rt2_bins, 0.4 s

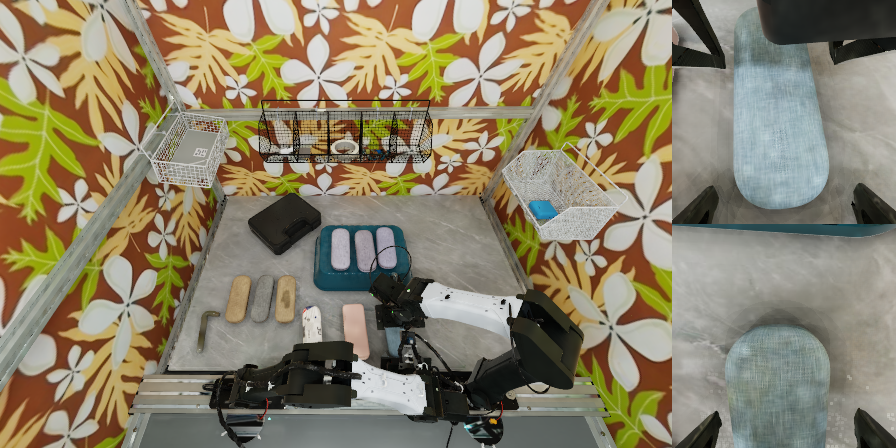R 188 -110 36, 17 -2 -98, 5 -100 3, 85. L 88 -111 31, 72 -3 -69, -3 -100 1, 83. Camera -117 63 864, 64 1 -77, 0 -100 -1

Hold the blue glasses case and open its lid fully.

0 128 128 129 128 128 129 18 128 128 128 128 128 128 26
